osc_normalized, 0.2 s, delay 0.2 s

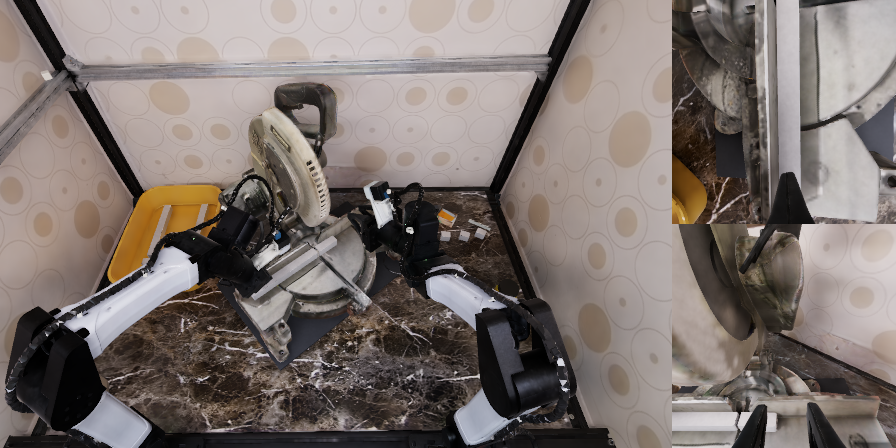R 441 -117 238, 74 64 -19, 65 -76 -5, 28. L 329 107 153, 35 -23 -91, -77 -63 -14, 0. Camera -129 -65 882, 64 0 -77, -1 -100 -1

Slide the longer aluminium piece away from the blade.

[-0.022, -0.007, -0.157, -0.042, 0.047, 0.002, 0.86, -0.098, 0.134, -0.001, 0.004, 0.088, 0.004, 1.00]
